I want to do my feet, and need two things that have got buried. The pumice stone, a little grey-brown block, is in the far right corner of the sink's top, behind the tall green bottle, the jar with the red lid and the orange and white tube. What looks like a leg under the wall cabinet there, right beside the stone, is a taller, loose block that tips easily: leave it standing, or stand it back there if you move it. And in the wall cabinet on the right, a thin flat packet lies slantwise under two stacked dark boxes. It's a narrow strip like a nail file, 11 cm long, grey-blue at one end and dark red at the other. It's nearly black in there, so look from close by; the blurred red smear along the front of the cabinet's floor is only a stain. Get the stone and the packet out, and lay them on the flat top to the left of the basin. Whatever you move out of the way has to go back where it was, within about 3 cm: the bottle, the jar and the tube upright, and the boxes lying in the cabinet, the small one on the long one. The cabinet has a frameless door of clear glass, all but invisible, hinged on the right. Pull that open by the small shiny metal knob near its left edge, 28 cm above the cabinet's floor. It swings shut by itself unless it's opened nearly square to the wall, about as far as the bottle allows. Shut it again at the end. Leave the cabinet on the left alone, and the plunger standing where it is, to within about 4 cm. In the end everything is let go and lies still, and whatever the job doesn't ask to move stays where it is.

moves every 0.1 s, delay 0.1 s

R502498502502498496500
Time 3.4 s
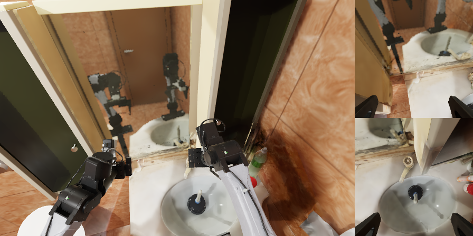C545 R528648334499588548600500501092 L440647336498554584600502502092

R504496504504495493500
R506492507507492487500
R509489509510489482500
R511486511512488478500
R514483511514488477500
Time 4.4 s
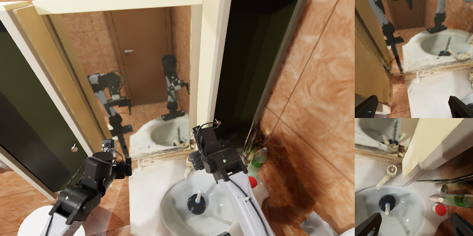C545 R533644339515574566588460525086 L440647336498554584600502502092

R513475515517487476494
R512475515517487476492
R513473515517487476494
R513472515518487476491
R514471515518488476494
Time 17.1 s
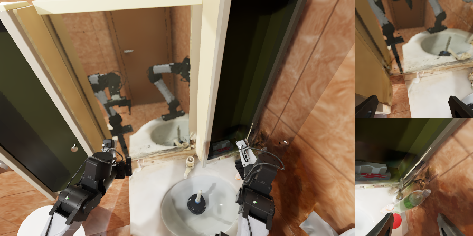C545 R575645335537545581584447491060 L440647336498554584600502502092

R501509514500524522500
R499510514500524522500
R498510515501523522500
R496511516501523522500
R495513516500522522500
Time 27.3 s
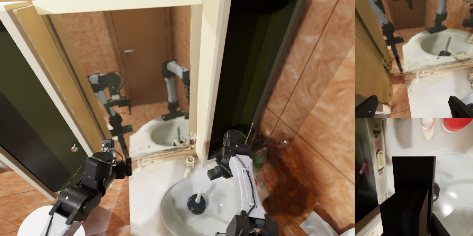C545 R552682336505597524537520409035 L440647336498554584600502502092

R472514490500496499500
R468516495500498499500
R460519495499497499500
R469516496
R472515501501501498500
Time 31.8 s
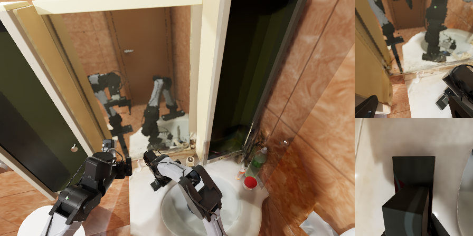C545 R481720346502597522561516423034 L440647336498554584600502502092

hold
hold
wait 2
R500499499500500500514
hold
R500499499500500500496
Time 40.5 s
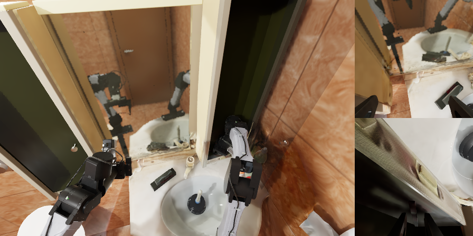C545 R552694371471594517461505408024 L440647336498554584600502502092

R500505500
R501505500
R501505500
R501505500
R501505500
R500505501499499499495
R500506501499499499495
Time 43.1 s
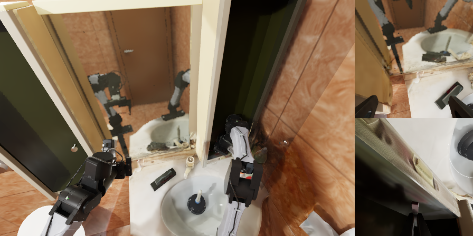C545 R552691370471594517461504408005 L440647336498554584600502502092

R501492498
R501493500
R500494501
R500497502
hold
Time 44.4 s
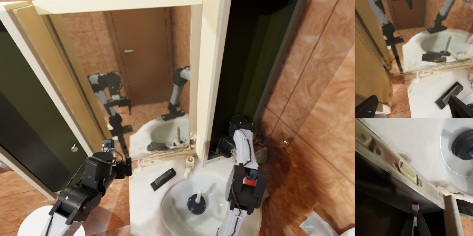C545 R555686361473594520453505412005 L440647336498554584600502502092

R511505469501517499500
R510509469501514500500
R510511464500513500500
R509510475500510500500
R499510476501504500500
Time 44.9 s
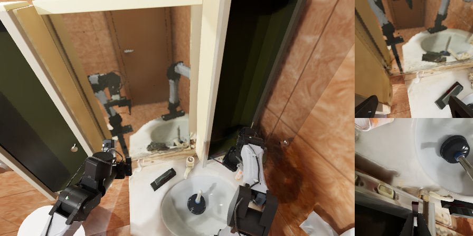C545 R559685345478594525439506421005 L440647336498554584600502502092

R489513474500499501500
R482516466500495501500
R473515471501490501500
R466515477501486501500
R461516483501484502500
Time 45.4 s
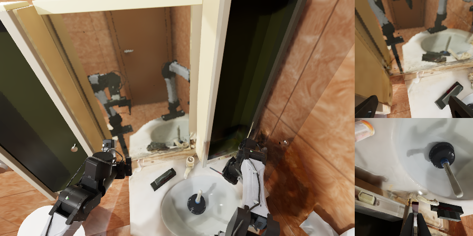C545 R553687332478594524443508418005 L440647336498554584600502502092

R469515491501487502500
R468514494501487503500
R463514495502485503500
R455516493501482503500
R452516491501482504500
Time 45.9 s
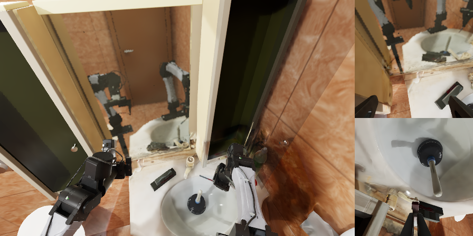C545 R540690327473594519461508408005 L440647336498554584600502502092

R453515493502482504500
R455515494502484504500
R454515494501484504500
R453515494501484505500
R455516494500485505500
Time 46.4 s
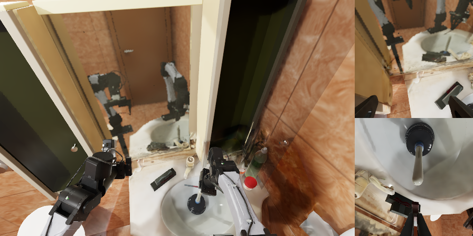C545 R523693322469594513487509401005 L440647336498554584600502502092

R454517494500486505500
R453517494499486505500
R453518494498486505500
R453521493497486504500
R452523492497486504500
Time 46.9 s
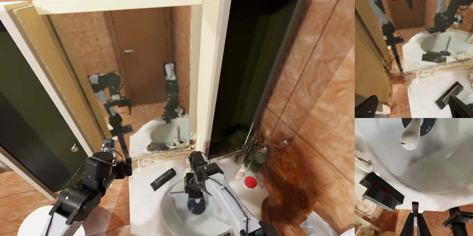C545 R507696318465594507511511401005 L440647336498554584600502502092

R453522492498486504500
R453523492498486504500
R453524492498487504500
R451524491497486504500
R463518495498491504500
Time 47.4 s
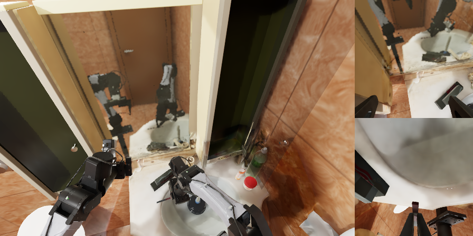C545 R490702313465594499533511406005 L440647336498554584600502502092

R462516496498491504500
R457515497499490505500
R449518494499487505500
R458516495499490505500
R460518495499491505500
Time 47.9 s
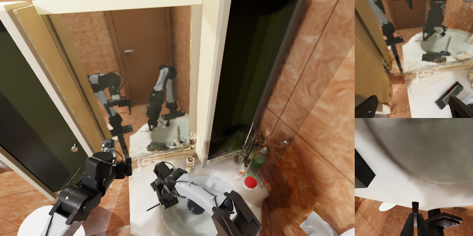C545 R478708310465594493547510412005 L440647336498554584600502502092

R460520495500492505500
R458524494499491505500
R463522494499492505500
R472522498499495505500
R479521499499497505500
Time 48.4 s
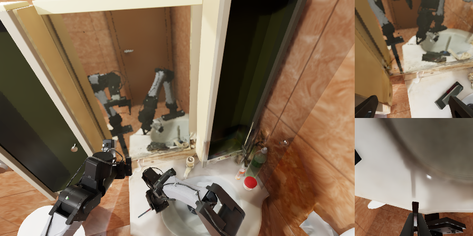C545 R468714308465593490555512418005 L440647336498554584600502502092

R483521498499497504500
R486521496498497503500
R489522493497497503500
R491523492497498502500
R493522491497498502500
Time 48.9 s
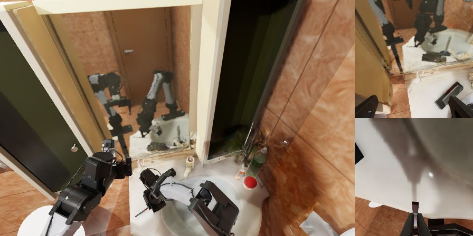C545 R465717310463592492555515418005 L440647336498554584600502502092

R495524489496498501500
R496525489495498500500
R497524488495498500500
R497521488495498500500
R498519488496498501500
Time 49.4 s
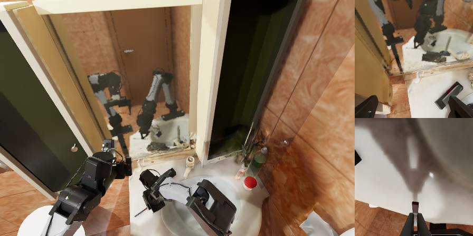C545 R464719310462592492556516418005 L440647336498554584600502502092

R497517488496498501500
R498518488495498500500
R498517488495498500500
R498516488495498500500
R498514489496498500500
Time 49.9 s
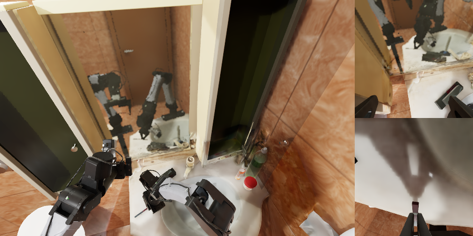C545 R464721309462592491556515419005 L440647336498554584600502502092

R498508493497499501500
R498503497
hold
hold
hold
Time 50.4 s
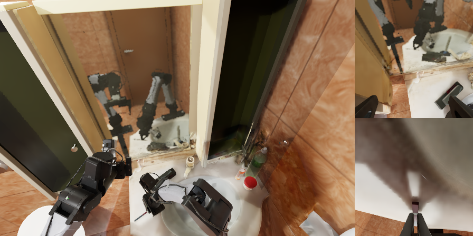C545 R463723307461591488557514419005 L440647336498554584600502502092

hold
hold
R501500500500500499520
R501500500500500499520
R501500500500500499512
hold
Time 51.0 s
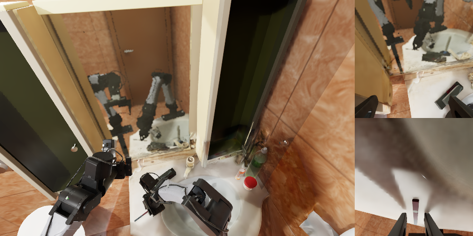C545 R463724307461591488557513419024 L440647336498554584600502502092

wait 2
R500495501
R500490501
R503473505501500499500
R507455509502500498500
R513449520506500496510
R521451528510500494510
R531461532511500491506
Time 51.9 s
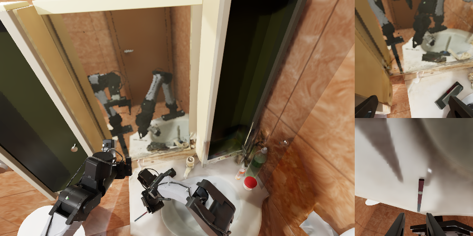C545 R463713310462592489557514419033 L440647336498554584600502502092

R535471536512500486520
R534475539513499484520
R530476540514498484510
R528484542513498482514
R528494539511498481514
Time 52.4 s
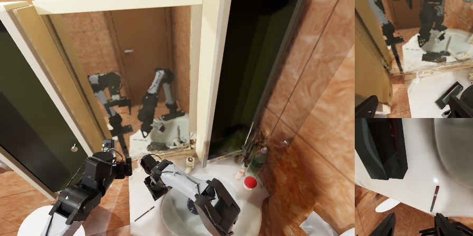C545 R471704325473596503558519421059 L440647336498554584600502502092

R526499536510499481507
R523498527508499485500
R519496524508499486500
R517495524508499488500
R515495524508499488500
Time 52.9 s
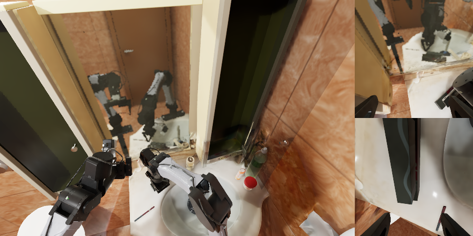C545 R474705334487598511561517423066 L440647336498554584600502502092

R515496522507499489500
R515495520507500490500
R514495518506500491500
R514495518506500491500
R513495518506500491500
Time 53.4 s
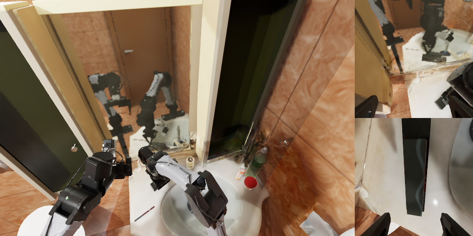C545 R475706339493598516562517424066 L440647336498554584600502502092

R513495517505500492500
R513494514504500493500
R512494511504500494500
R512493509503500494500
R511494508503500494500
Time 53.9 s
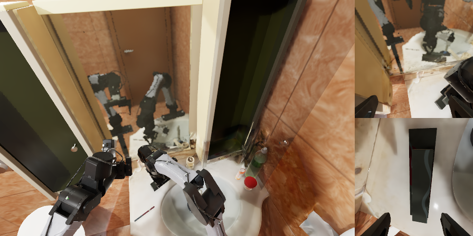C545 R475706341495598519562517424066 L440647336498554584600502502092

R511494508503500495500
R510494508503500495500
R509495507502500496500
R506496505502500497500
R504499502
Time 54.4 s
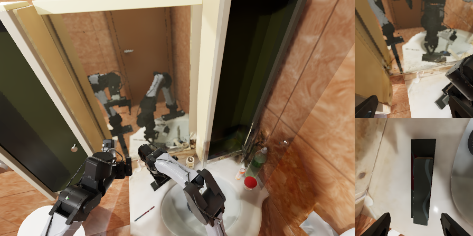C545 R477704343499598521563517424066 L440647336498554584600502502092

R502501500
hold
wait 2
R500508499
R501516499
R501528500
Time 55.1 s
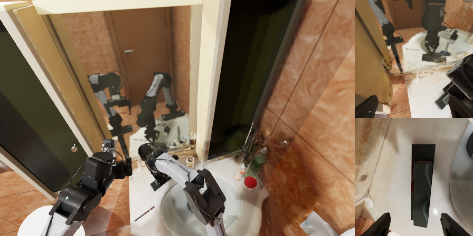C545 R478705343500598522563517424066 L440647336498554584600502502092

R501537501499501500500
R499538503
R496534505502501503500
R495526506503501504500
R494521506503500504500
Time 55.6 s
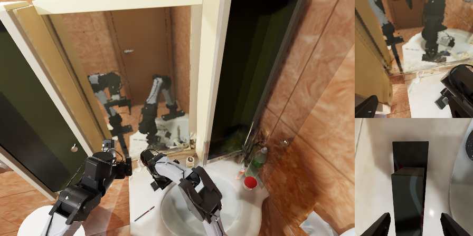C545 R480718342503598519563513424066 L440647336498554584600502502092

R494514506503500503495
R495510505502500503495
R497507503502500503490
R497506502501500502490
R498506501501500502490
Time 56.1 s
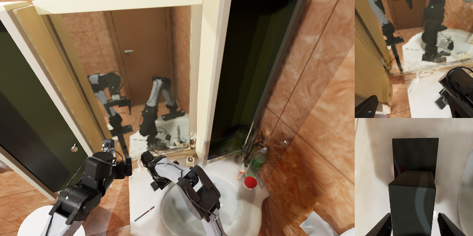C545 R479720344502598520563515424054 L440647336498554584600502502092

R498505501501500502490
R499505500501500502490
R498503500500500501490
R498500500500500501490
R499500499500500501490
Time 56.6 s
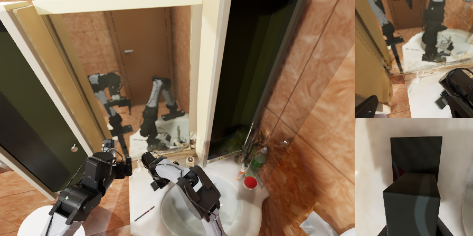C545 R479721344501598522563516424037 L440647336498554584600502502092

R499500499499500501490
R499500499499500500490
R500500498499500500490
R499500499499500501495
R499497499499500501495
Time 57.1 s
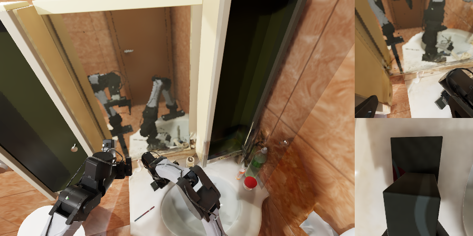C545 R479721344500598522563516424033 L440647336498554584600502502092

R499494499499500500495
R499484499499500500505
R499474499
R499475499
R498477501
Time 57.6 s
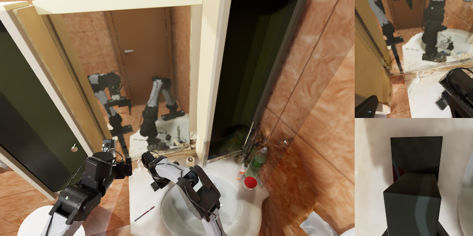C545 R479720343502598520563514424033 L440647336498554584600502502092

R498481501
R498482502
R497481503503500502500
R496482503503501503500
R496482504503501503500
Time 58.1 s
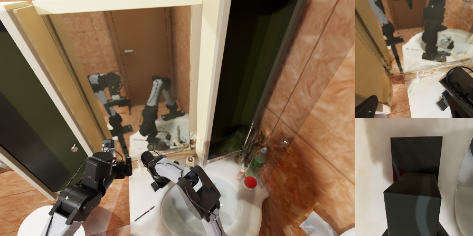C545 R479719343503598519563513424033 L440647336498554584600502502092

R497484503503500503500
R497487503503500502500
R499493501
hold
R500502500
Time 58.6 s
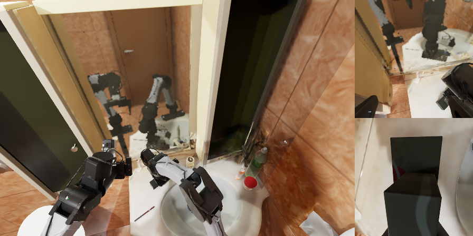C545 R479715344500598521563517424033 L440647336498554584600502502092

R500502500
R500502500
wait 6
R507492496500501500500
R515482493500502500500
R529468485500504500500
R542458479499506500500
R549464475498507499500
R548475474497506498500
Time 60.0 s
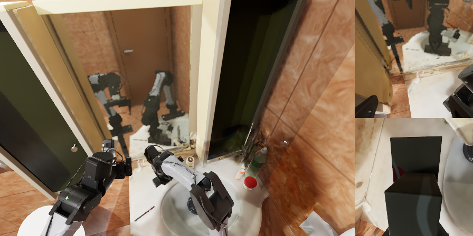C545 R487701342498597525558522422033 L440647336498554584600502502092

R545486472495505497500
R532497478494503496500
R532497480495502497500
R536496481496502498500
R544493478496503498500
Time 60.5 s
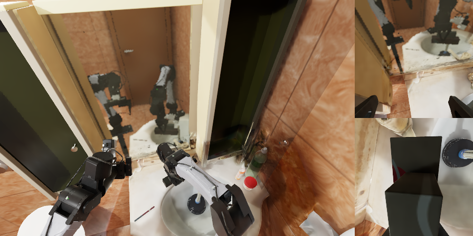C545 R501695336501597524553520417032 L440647336498554584600502502092

R532494482497501499500
R531495484497500499500
R533499484496500499500
R542498484495501499500
R532499486496500499500
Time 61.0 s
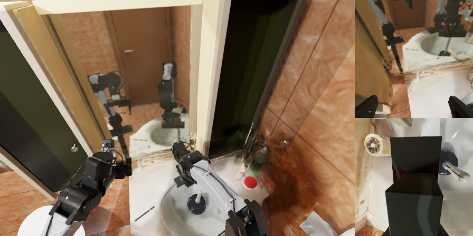C545 R516689334503597525547521414032 L440647336498554584600502502092

R530499489496499499500
R532501491495499500500
R539500493495500500500
R530501493496499500500
R526499495497497500500
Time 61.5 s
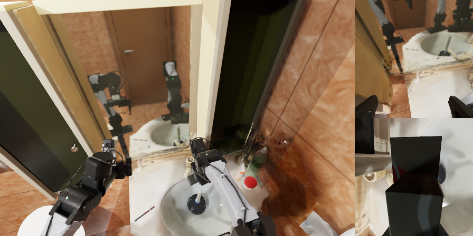C545 R532686334506597524540519411032 L440647336498554584600502502092

R528498499497498501500
R536496503498500502500
R527495503
R524494509500498502500
R525494513499498502500
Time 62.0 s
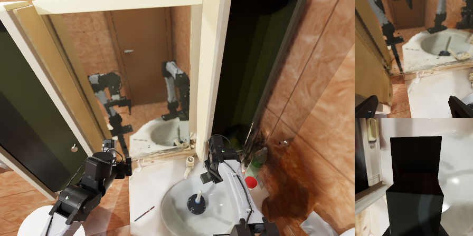C545 R544684334507597522537518409032 L440647336498554584600502502092

R533494518499500502500
R525498514
R519501520499499502500
R517501527499499502500
R522500536499501502500
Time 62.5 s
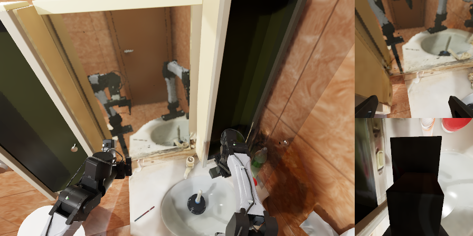C545 R555682341508597521533517407032 L440647336498554584600502502092

R519502542500502502500
R511504545500502502500
R504506546
R500509545
R496511540499501502500
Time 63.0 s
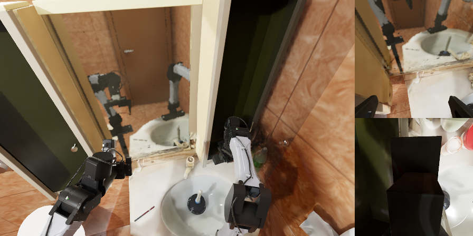C545 R562681359509597522529519406032 L440647336498554584600502502092

R492512535498501503500
R491512529498501502500
R494510519
R495514512
R496517509
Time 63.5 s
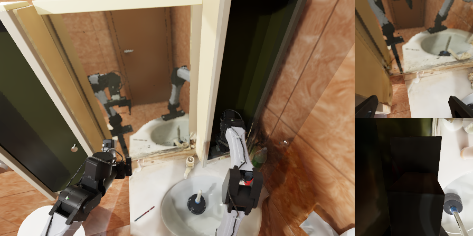C545 R560683368508597522529519406032 L440647336498554584600502502092

R495519509
R495520510
R495521510
R496521510
R497522509
